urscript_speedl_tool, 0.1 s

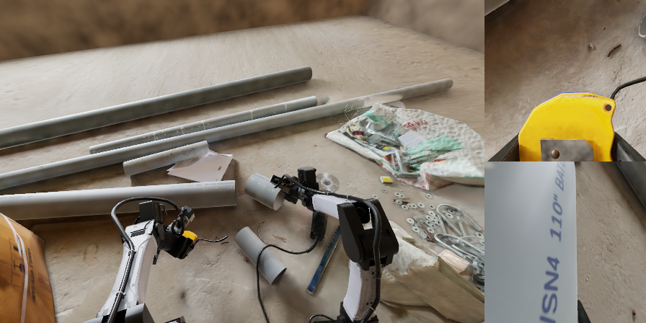R 154 774 586, -38 62 69, 45 -53 72, 12. L -232 733 325, 24 91 34, 86 -4 -50, 70. Camera 861, -3 72 70, 100 4 0

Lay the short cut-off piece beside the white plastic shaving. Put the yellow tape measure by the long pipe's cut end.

speedl(in_tool([-0.004, 0.001, -0.017, -0.08, -0.07, 0.06]), a=5) # right
rq_move(255) # right
speedl(in_tool([0.023, 0.003, -0.017, 0.03, 0.00, -0.08]), a=5) # left
rq_move(175) # left
